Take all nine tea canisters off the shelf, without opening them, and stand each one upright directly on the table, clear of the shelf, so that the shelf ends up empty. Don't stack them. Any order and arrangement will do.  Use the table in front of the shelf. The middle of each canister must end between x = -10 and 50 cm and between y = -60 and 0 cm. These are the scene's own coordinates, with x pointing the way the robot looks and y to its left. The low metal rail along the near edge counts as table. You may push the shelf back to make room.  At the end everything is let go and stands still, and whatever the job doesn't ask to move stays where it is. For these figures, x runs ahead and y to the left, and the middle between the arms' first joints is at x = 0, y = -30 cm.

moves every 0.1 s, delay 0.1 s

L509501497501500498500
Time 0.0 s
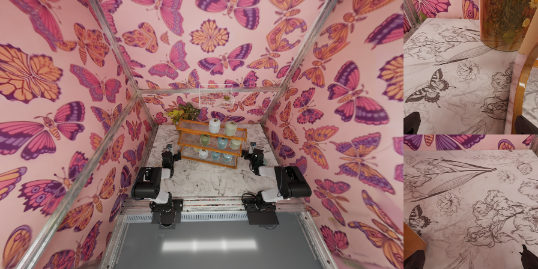C551 R594705375506544590600498494094 L437705372489541591599505510095

L517502494501501495500
L530502489502503495500
L535500487503503497500
L538497486505503498500
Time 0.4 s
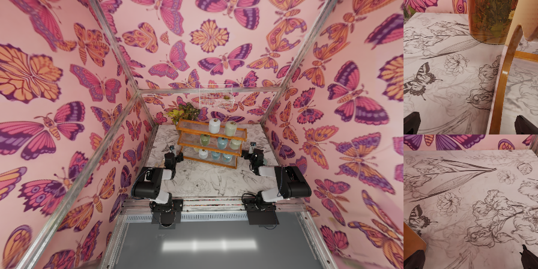C551 R594705375506544590600498494094 L444708370494543590600502505095

L523492492505500498500
L520490492506498498500
L522489491507498498500
L533491486507500498500
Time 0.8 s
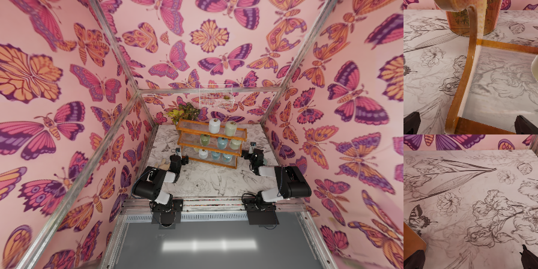C551 R594705375506544590600498494094 L455709366500542591600502499095

L523492490506499498500
L520492491506497498500
L522494490506497498500
L531497485505498498500
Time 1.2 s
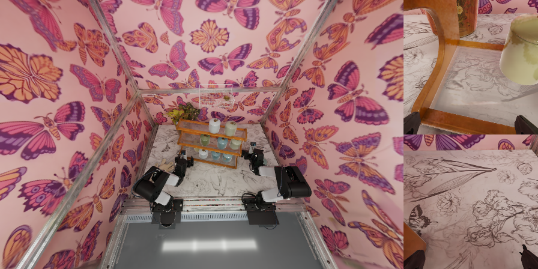C551 R594705375506544590600498494094 L467708362504539592600502494095

L521499489504498498500
L519497491505496498500
L522496492505496498500
L533496489506498498500
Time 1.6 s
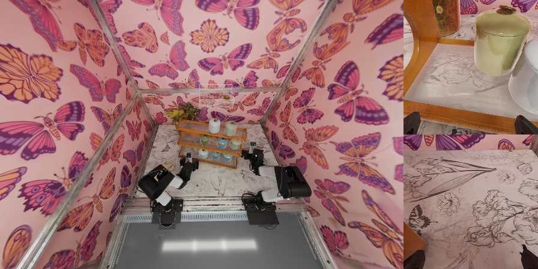C551 R594705375506544590600498494094 L477709357508537593599503490095

L525492495506497497500
L521490499506496496500
L518490501505496496500
L520492500505497496500
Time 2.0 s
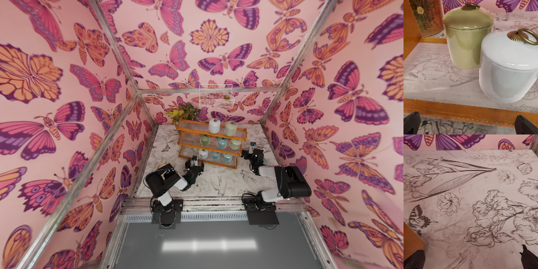C551 R594705375506544590600498494094 L487710353511534593599504487095

L520494499504498497500
L514495500503497498500
L511494501503497498500
L509495502503497498500
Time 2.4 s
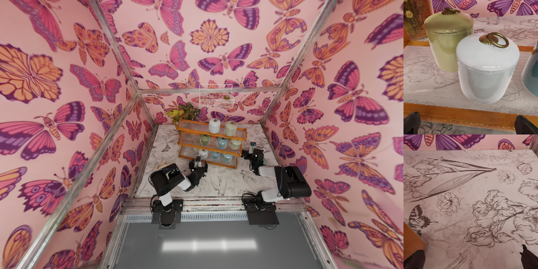C551 R594705375506544590600498494094 L494709352513531594599503486095

L507498501502497499500
L507498501502497499500
L508496501502498498500
L509496501502498498500
